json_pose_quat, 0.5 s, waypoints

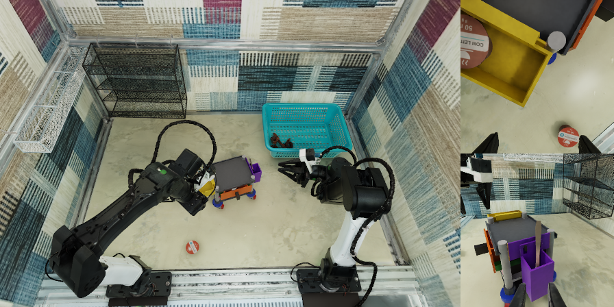R 341 -172 165, 19 98 2, 98 -19 -1, 20. L 219 126 172, 21 -23 -95, -72 -70 1, 67. Camera -168 33 982, 57 -3 -82, -2 -100 1
{"right": {"position": [0.341, -0.172, 0.165], "rotation": [0.457, -0.544, -0.442, -0.547], "gripper": 0.020}, "left": {"position": [0.219, 0.126, 0.172], "rotation": [0.067, 0.910, -0.383, 0.143], "gripper": 0.067}}

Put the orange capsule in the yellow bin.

{"left": {"position": [0.109, 0.149, 0.071], "rotation": [0.026, 0.921, -0.384, 0.062]}}
